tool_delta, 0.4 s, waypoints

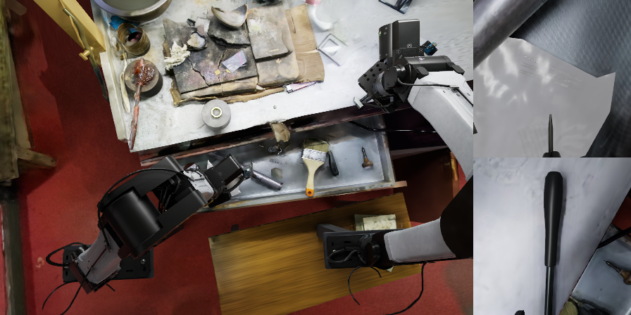R 341 698 250, 26 94 24, 66 1 -75, 41. L -49 917 26, 14 99 3, 39 -2 -92, 2. Camera 753, 0 99 12, 100 0 0

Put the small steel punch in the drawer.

R512494493496505505499 L508497507502502500498
